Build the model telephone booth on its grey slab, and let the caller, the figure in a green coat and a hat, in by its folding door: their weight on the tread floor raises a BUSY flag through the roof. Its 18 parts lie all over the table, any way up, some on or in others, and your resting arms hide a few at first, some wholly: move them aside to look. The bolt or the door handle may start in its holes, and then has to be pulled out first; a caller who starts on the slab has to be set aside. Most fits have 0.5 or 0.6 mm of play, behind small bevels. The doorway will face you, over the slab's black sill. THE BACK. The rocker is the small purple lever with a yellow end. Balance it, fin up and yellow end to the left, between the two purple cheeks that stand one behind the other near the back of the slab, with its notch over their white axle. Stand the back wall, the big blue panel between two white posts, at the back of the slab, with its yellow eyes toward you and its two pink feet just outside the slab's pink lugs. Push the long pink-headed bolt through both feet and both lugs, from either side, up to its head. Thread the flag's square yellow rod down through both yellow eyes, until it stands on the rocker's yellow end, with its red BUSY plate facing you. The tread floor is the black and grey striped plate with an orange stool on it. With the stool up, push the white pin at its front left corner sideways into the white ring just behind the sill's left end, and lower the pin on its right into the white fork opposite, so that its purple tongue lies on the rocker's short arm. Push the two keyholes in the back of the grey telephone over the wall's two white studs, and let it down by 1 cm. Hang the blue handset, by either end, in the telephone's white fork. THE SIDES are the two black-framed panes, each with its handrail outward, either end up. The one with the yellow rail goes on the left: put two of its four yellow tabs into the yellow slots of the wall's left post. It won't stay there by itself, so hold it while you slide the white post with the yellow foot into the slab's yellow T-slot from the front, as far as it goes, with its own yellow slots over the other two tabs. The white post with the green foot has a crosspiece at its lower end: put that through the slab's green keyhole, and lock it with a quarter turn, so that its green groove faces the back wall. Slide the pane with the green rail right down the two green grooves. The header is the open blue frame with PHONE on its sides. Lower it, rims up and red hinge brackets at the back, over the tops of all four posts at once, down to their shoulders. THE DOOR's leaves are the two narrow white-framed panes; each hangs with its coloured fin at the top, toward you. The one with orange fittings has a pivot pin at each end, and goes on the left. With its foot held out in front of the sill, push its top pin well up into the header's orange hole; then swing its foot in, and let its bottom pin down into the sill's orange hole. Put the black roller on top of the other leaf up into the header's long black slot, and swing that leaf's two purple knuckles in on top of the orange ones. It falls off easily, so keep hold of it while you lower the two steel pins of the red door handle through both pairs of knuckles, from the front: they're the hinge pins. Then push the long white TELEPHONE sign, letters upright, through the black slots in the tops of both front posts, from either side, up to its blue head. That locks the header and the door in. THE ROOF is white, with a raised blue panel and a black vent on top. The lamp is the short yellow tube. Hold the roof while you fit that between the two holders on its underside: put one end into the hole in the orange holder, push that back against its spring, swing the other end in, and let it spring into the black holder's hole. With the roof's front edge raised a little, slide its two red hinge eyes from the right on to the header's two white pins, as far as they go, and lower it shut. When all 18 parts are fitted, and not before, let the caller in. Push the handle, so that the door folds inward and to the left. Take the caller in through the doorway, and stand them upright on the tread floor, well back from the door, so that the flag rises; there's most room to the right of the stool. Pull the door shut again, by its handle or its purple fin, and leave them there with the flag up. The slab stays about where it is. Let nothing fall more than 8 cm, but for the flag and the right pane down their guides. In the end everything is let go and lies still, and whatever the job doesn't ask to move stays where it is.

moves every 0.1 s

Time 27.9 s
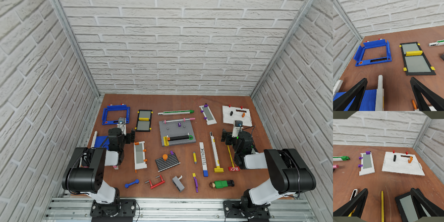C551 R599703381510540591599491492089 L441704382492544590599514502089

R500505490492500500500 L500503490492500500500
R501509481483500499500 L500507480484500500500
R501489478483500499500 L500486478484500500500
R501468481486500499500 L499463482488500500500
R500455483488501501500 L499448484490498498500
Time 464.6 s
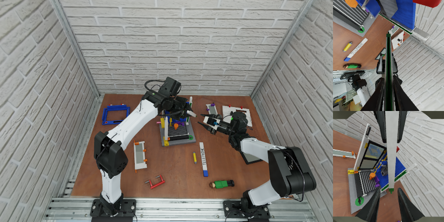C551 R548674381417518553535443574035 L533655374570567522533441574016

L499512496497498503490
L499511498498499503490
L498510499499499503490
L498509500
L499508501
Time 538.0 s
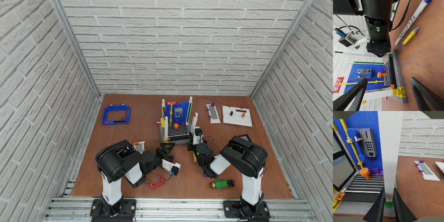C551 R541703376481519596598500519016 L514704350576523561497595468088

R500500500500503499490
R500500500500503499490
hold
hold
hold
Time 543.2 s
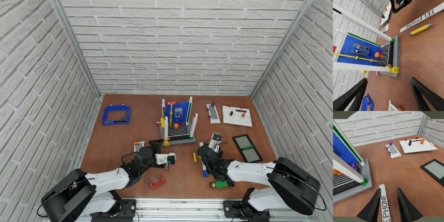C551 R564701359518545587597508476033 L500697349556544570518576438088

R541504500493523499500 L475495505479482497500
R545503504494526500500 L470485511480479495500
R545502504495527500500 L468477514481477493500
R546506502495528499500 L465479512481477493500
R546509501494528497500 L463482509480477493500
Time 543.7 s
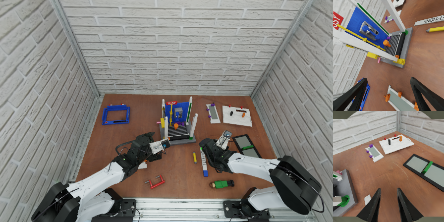C551 R577701361538551577586510451033 L491689355543553573539562432088

R547509500494528496500 L462481505481477493500
R547508498494527496500 L462479502482477492500
R535505497495520496500 L474486497486484494500
R535505495495520495500 L473486495486484494500
R537505495495521495500 L470484493486483493500
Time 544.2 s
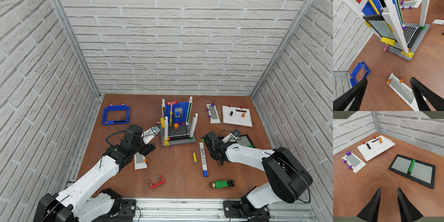C551 R591703362560554559566509426033 L478681358526564572564545437088

R533504496496518495500 L475484495490486494500
R535504494496519494500 L474479493491485493500
R537504493495520494500 L472480489489483492500
R531503495495517494500 L477483490491486493500
R532503494495517493500 L475479488491485492500
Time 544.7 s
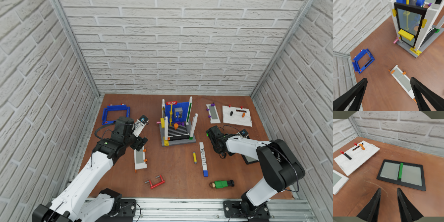C551 R602705362572555543547507412033 L467674358516570570579533449088

R532503492495517493500 L472481484490483491500
R532503496496517493500 L466476482489479490500
R533503497496516494500 L466474479489477489500
R530507502497512494500 L468476475489477488500
R530511505497509495500 L468480473489477488500
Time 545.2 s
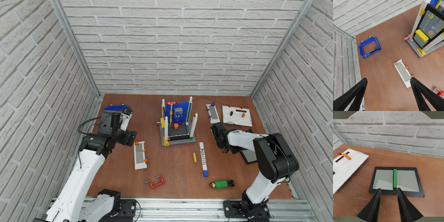C551 R611707363580553529530507405033 L453664355504575566594519472088

R528517501495507494500 L470483474489477488500
R526519497493504494500 L472485475489478488500
R518514495492502495500 L483491480492484491500
R513510494492500495500 L486495483492486491500
R508505495493500495500 L488497485492487492500
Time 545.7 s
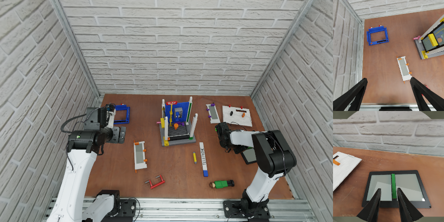C551 R617711364581552525525507403033 L443659349496580559600507496088

R507505494493500495500 L487493488494488493500
R508505493493500495500 L488492490496489494500
R508505493492500495500 L491494490497491495500
R507505493493500496500 L493495492497493495500
R505502495495500497500 L495495493498494496500
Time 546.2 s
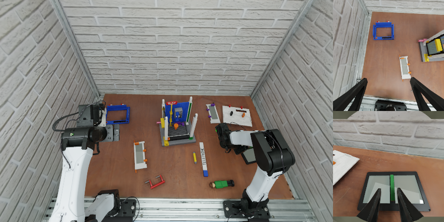C551 R618712363583551523525502403033 L437657347492583556599502510088

R503500497497500498500 L495493495499495497500
R501500498 L495493496499496497500
R501500498 L495492498500497498500
L497494498
L500495497
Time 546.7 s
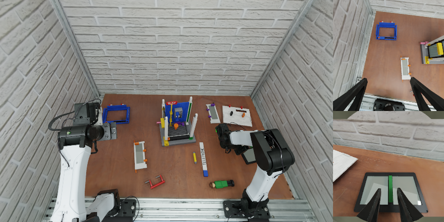C551 R619712363584550522525500403033 L435655347491583555599501516088

L502496497
L502496497
L502497497
L502497497
L502497498
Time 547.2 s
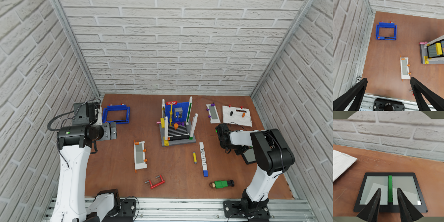C551 R619712362584550522525499403033 L435655347491583556599500515088

L501499498
hold
hold
hold
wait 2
R505507501
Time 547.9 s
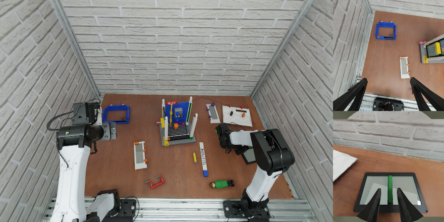C551 R619712362584550521525500403033 L435654346492583555599499515088

R509512501
R511516501
R509516503
R506513506
R504511507
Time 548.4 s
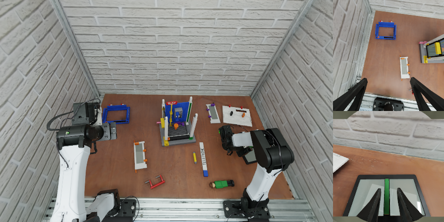C551 R623717362584550520524499403033 L435654346492583555599499515088

R502509506
R502510505
R503510505
R504511504
R502509504
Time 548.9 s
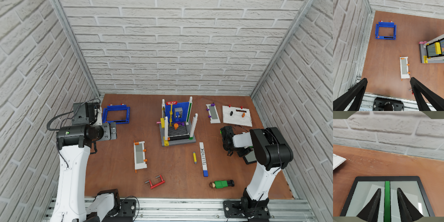C551 R626719362585549520524499403033 L435654346492583555599499515088

R500507504
R498505504
R498505503
R498505502
R498505501
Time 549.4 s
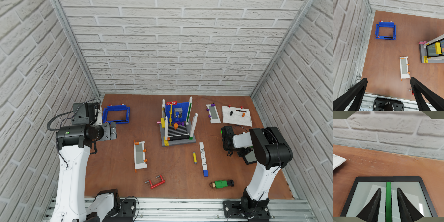C551 R626720363585549521524500403033 L435654346492583555599499515088

R498504501
R499503501500499502467
R499502501500500502467
R499501501500500501488
R499501500500500501491
